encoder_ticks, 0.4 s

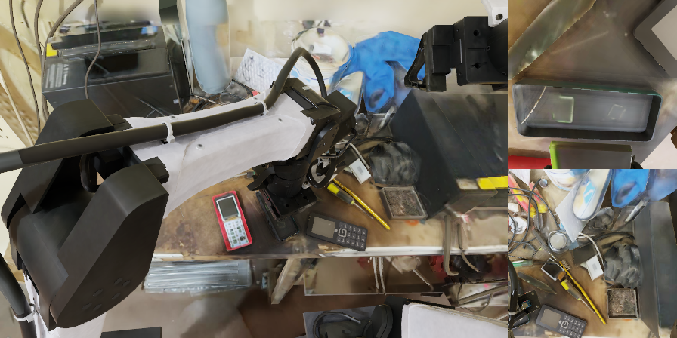R joints -14 77 99 -84 -7 -12, 277 -279 309, 50 0 -87, 0 -100 0, 92. L joints -54 118 94 -67 1 14, 229 -82 61, -1 1 -100, -93 -38 1, 43. Camera 6 0 578, 50 -8 -86, -9 -100 4
1887,2929,3178,1097,1972,1914,92,1435,3394,3119,1280,2054,2209,43

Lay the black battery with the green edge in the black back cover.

1887,2929,3178,1097,1972,1914,92,1436,3396,3122,1282,2062,2220,39
